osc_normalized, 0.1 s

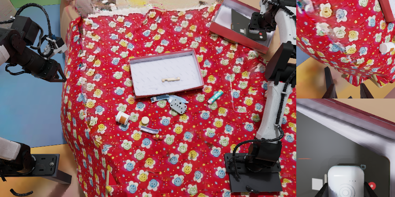R 590 -517 66, 43 -1 -90, -14 -99 -6, 44. L 266 280 178, 3 -40 -91, -44 -83 35, 34. Camera -152 -13 894, 43 -2 -90, -1 -100 1

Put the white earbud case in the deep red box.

[0.000, -0.002, -0.002, 0.000, 0.000, 0.000, 0.21, 0.000, 0.000, 0.000, 0.000, 0.000, 0.000, 0.25]
